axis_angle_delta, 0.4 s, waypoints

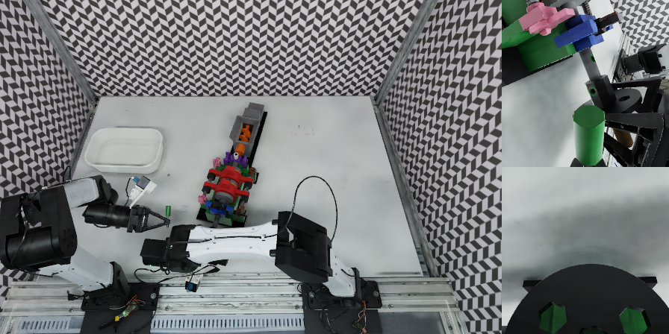R 134 66 75, 50 -13 -86, 27 96 1, 94. L 176 188 107, -2 -95 -31, -45 -27 85, 5. Camera -119 -39 880, 52 -1 -85, -1 -100 1

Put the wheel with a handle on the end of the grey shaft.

right position: 1.2 -0.2 0.0; rotation: -0.04 -0.22 0.97 0.3; gripper: 5.3
left position: 0.0 0.0 0.0; rotation: -0.16 -0.16 0.97 0.3; gripper: 0.0
